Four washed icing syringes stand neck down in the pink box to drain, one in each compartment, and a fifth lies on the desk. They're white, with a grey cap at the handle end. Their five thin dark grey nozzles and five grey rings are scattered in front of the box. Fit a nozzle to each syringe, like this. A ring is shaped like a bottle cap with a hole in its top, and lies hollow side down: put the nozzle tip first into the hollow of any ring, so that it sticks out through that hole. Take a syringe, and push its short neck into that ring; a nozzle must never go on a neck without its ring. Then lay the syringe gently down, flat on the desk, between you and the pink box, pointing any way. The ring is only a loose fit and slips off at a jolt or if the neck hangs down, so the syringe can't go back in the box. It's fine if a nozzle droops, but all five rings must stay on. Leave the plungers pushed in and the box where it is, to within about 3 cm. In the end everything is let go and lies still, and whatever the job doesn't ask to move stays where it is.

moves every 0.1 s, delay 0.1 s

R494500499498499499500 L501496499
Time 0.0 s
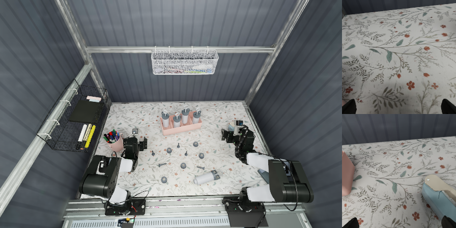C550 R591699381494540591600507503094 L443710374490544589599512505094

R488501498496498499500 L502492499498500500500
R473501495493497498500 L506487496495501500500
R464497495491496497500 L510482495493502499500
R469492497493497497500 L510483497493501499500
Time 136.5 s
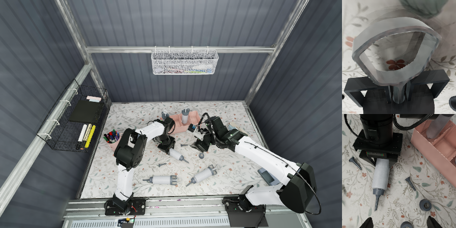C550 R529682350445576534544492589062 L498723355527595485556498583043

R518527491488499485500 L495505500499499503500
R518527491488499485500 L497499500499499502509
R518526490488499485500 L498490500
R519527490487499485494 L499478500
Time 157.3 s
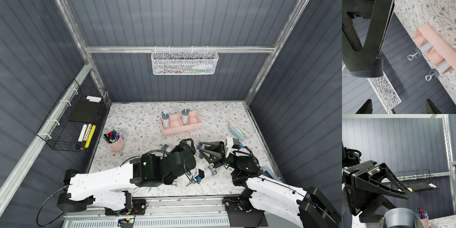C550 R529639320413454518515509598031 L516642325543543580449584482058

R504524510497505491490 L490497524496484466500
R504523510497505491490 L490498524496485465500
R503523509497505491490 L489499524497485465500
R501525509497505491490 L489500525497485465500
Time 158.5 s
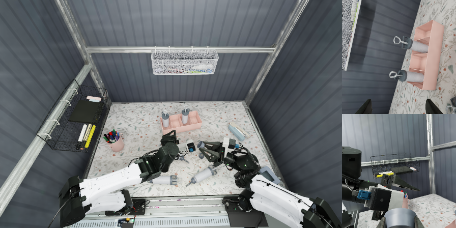C550 R532650327411469534533508594031 L505663349529530591530587461059

R500521511497509492490 L490509530499485467500
R499520510497508492490 L489509531499485467500
R498517508497508493490 L490509532499485467500
R497516508498508493490 L490509532499485467500
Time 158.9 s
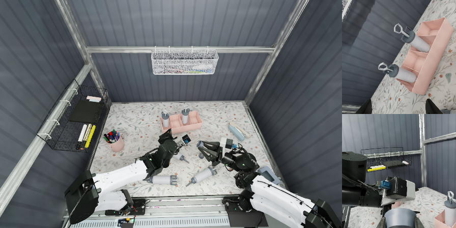C550 R532654330412476541540508591031 L501672358522530593555575463059

R497514508498508493490 L490510533500485467500
R497511508499509493490 L489512533500485468500
R497509508499509493490 L489513534500485468500
R496506508500509494490 L489513534500485468500
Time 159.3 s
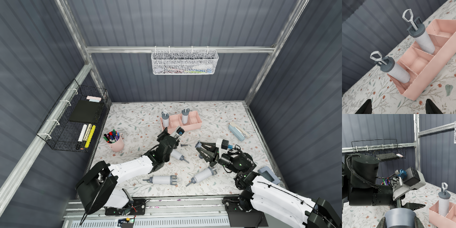C550 R530659332413483547546507588031 L498681368515530594577556470059

R496503508500509494490 L489513534500485468500
R496502508500509495490 L490512535500485469500
R497501507500507496490 L495501526503489475500
R497502507500507495490 L496497529504489475500
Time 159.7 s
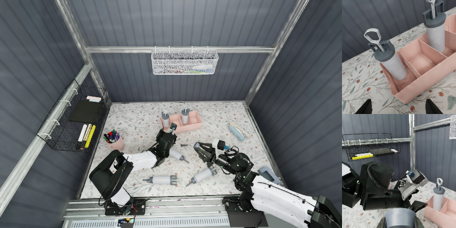C550 R528660333416487552552505585031 L493693377507534594591535480059

R496502506500507495490 L496497532504488474500
R496501505501506496490 L496496530504489479500
R496500505501506496490 L496500528503491482500
R497500505501505497490 L498500525504493485500
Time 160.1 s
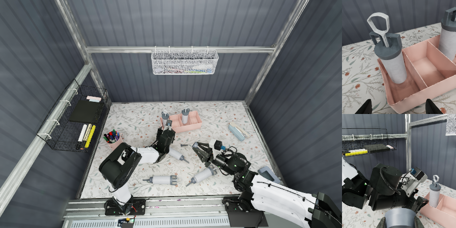C550 R527662334418491556556504583031 L492699384504535594598518489059

R496498504501505497490 L498500526504493486500
R497497503501504498490 L497499524504494488500
R497497503501504498490 L499496520504495490500
R498496502501503498490 L500493518505496492500
